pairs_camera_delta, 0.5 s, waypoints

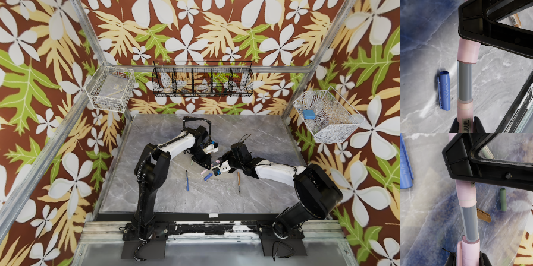R 115 152 900, -52 6 85, -36 -92 -16, 16. L 43 182 871, 46 74 50, 58 18 -80, 10. Camera 884, 0 -63 -78

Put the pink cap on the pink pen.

R: position x=-3 y=+2 z=-1 rotation rx=-0.3 ry=-0.4 rz=-0.4 grip=-16 | L: position x=+9 y=+5 z=-2 rotation rx=+1.5 ry=+1.2 rz=+1.7 grip=-10
